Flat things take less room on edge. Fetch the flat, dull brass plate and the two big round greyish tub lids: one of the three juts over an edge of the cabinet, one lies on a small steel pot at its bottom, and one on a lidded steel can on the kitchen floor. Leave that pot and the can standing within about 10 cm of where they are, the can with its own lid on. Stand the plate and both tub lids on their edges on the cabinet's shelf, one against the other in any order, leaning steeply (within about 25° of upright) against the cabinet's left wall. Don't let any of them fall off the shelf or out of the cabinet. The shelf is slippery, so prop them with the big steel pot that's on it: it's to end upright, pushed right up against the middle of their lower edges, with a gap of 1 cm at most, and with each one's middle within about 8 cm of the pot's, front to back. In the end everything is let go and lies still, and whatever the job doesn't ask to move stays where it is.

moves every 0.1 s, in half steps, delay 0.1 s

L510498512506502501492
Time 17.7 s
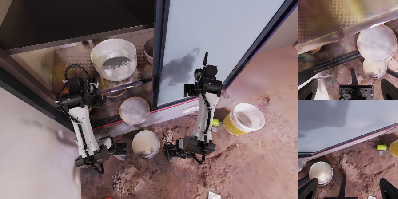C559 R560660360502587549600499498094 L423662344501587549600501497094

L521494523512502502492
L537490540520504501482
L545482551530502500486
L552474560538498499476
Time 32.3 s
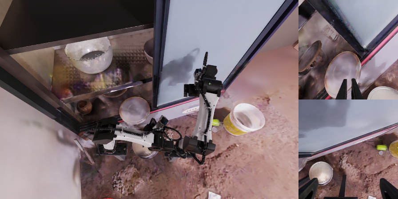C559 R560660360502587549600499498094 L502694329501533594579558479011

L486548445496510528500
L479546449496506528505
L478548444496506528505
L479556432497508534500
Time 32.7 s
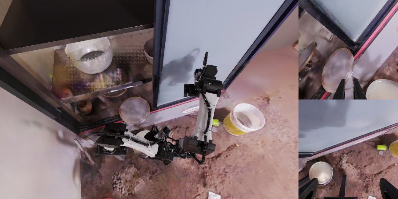C559 R560660360502587549600499498094 L504700321505534594573563473014

L480542445498506528500
L477536448498504526506
L478534444501502524506
L481544433500506528500
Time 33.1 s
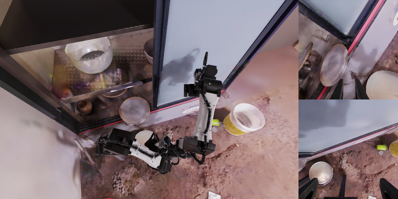C559 R560660360502587549600499498094 L505709312508534594566569469019

L480532445500504526500
L475530450502502527505
L473532450504500527505
L473544437506502529500
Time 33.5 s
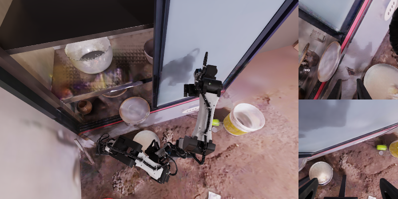C559 R560660360502587549600499498094 L506716302512535593559573465024

L469530451506502527500
L466530455506500527506
L466532457508498527506
L467546449510498532500
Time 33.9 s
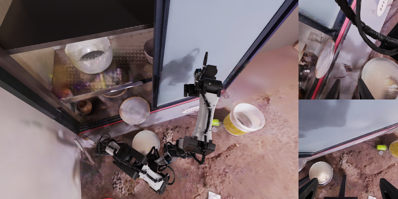C559 R560660360502587549600499498094 L506724293514534593553577464029

L465532461510498530500
L460534466512496528505
L460538470512496528505
L459552464516496533500
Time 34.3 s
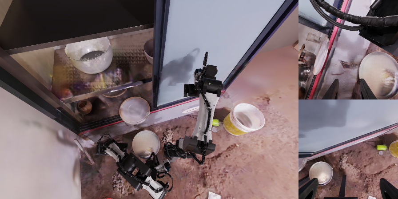C559 R560660360502587549600499498094 L505733286515533593547581464033

L457534474514496530500
L457536478514496528505
L456540480514494528505
L455556475518496531500
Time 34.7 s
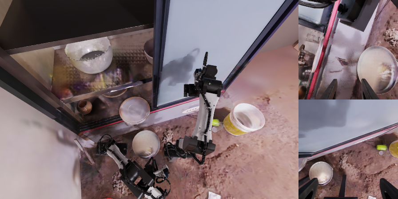C559 R560660360502587549600499498094 L503743280515532594540585465037

L456538484516496529500
L453536487516494529506
L455540488516494529506
L454558483518494531500
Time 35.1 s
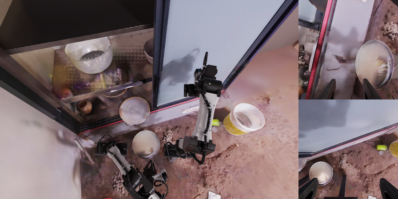C559 R560660360502587549600499498094 L501754276515530594534588467042

L451538493518494531500
L448536497518496531505
L450538497518496531505
L449556493520496533500
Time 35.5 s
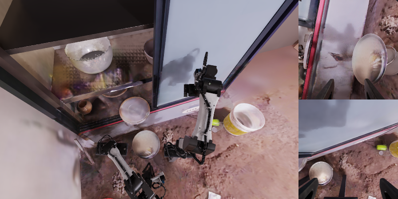C559 R560660360502587549600499498094 L498765274515528595529591469047

L450540499520496533500
L447536505520496533500
L447536507520496533500
L445552504520496533500
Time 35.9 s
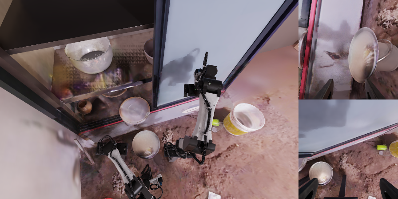C559 R560660360502587549600499498094 L495776272515526595522593471048

L446534508520496533500
L445534516520496533500
L447536519520496533500
L447548519520496531500
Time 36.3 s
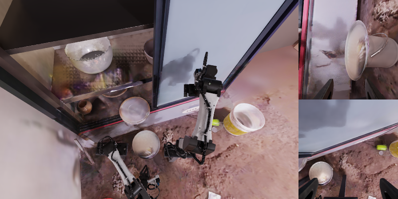C559 R560660360502587549600499498094 L491787272516524596515595474048

L449530521520496529500
L452520525518494529500
L458510526516494527500
L462512525515494524500
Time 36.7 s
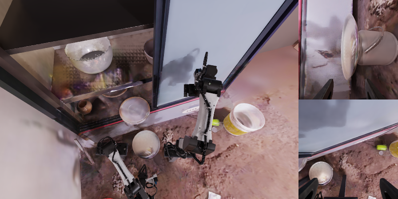C559 R560660360502587549600499498094 L487796274516522596509597477048

L462512527515494522500
L464508525513494522500
L468502524513494520500
L473496522512494518500
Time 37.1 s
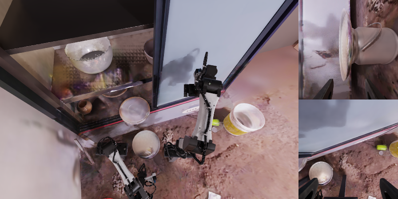C559 R560660360502587549600499498094 L486800277516521596505597478048

L472494524512494518500
L474494527514494518500
L473492531514496518500
L473492533516496518500
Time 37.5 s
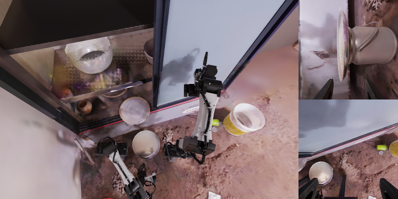C559 R560660360502587549600499498094 L485803278516522596504597477048

L476486527516496516500
L476482525516496516500
L479480521516496516500
L479478517514496516500
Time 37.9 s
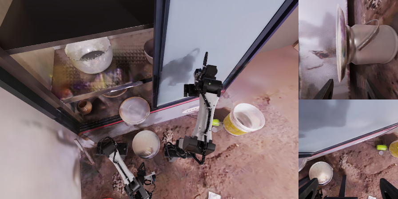C559 R560660360502587549600499498094 L484804279515522596503597477048

L479478517514496516500
L479478517514496516500
L481478518514496514500
L484480516512496514500
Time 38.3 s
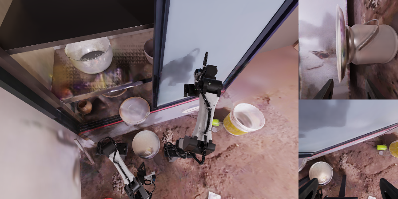C559 R560660360502587549600499498094 L484804279515522596503597477048

L484480514512496512500
L486484510509496509500
L491490505505498505500
L496494501
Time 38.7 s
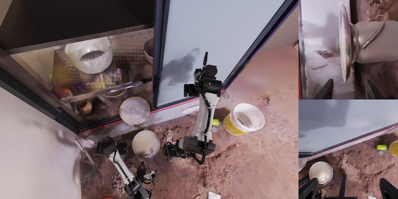C559 R560660360502587549600499498094 L483802281514518597498598482048

hold
hold
hold
hold
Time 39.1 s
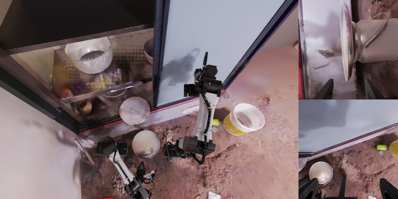C559 R560660360502587549600499498094 L482801281513517598497599483048

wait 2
L503502496
L503502496
L503502496
hold
L510502516
L519502535
L525506552
L535512555495502495500
L541516540491508493500
L545518527490512488500
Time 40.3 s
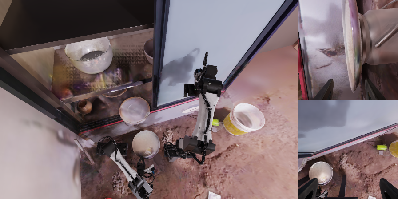C559 R560660360502587549600499498094 L481801292506513599493599487048

L544516506488514488500
L544512492488514486500
L541508484490512486500
L539506479490510486500
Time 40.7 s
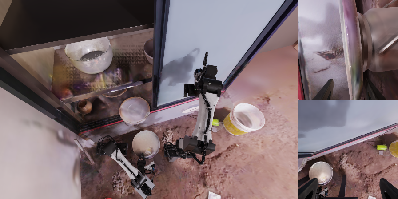C559 R560660360502587549600499498094 L481802297507513599492599487048

L537504479490508486500
L537504479490508486490
L533502480492508489490
L524502487493504491494
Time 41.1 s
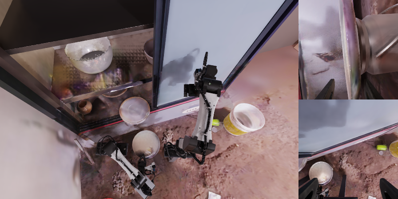C559 R560660360502587549600499498094 L484802295511516598495599485039

L511502495
hold
hold
L498500502500500502461
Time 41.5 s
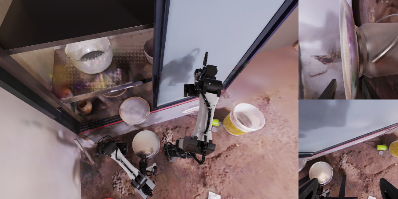C559 R560660360502587549600499498094 L486803294512517598497599483039

L498500502502500502461
L498500500502500502484
L498500500500500500486
L498498502502500500486
